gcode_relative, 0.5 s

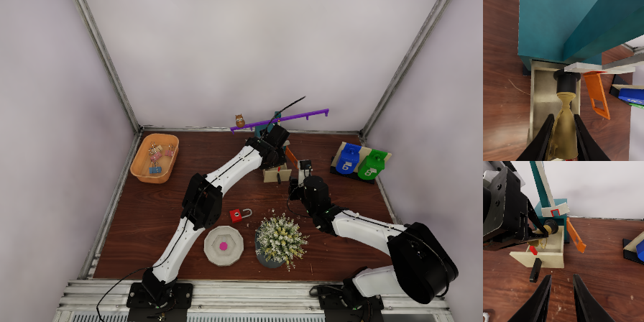R 372 -153 133, 89 13 -43, 14 -99 -2, 29. L 461 -82 124, 48 -30 -82, 9 -92 39, 28. Camera -147 63 894, 62 -1 -79, 0 -100 2

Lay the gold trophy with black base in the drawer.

T1 G91 G1 X0.0 Y0.0 Z0.0 A0.0 B0.0 C0.0 S29.8
T2 G91 G1 X0.5 Y-0.9 Z-0.5 A-0.1 B0.0 C-0.3 S22.9
